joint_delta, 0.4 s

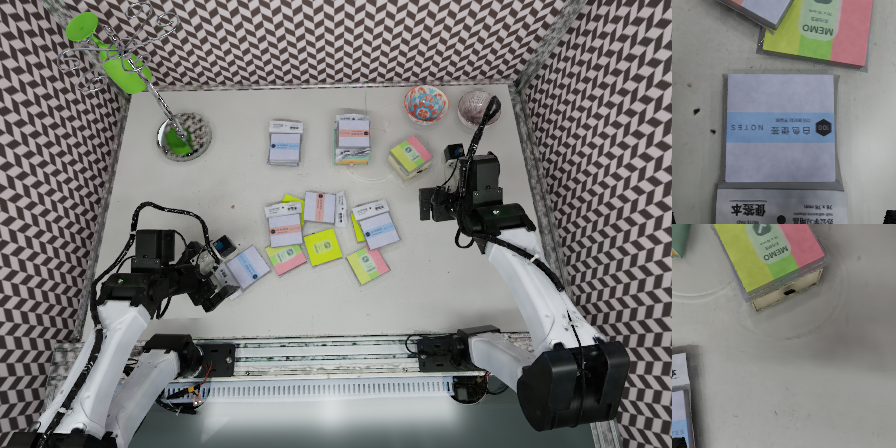R joints 6 73 52 -33 0 0, 331 -265 141, 57 7 -82, 11 -99 0, 93. L joints -3 52 30 -47 24 47, 184 227 76, 29 -43 -85, -81 -58 2, 94. Camera 3 -25 891, 34 0 -94, -2 -100 0

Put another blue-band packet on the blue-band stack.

R500500500501500500501 L395560469646449402501
